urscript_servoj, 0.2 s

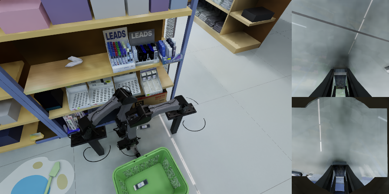R joints 97 171 89 -5 15 -102, -8 73 17, 25 6 -97, -31 95 -2, 32. L joints -67 168 52 28 4 -86, 78 101 16, -6 -4 -100, 31 -95 2, 31. Camera -455 80 1191, 59 -18 -79, -29 -96 0
servoj([1.6989, 2.9910, 1.5606, -0.0940, 0.2612, -1.7748]) # right
rq_move(167) # right
servoj([-1.1771, 2.9356, 0.8994, 0.4879, 0.0771, -1.4988]) # left
rq_move(168) # left

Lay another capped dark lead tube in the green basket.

servoj([1.6921, 3.0344, 1.5493, -0.0946, 0.2472, -1.7767]) # right
rq_move(255) # right
servoj([-1.2067, 2.9193, 0.9230, 0.4279, 0.2134, -1.5313]) # left
rq_move(255) # left
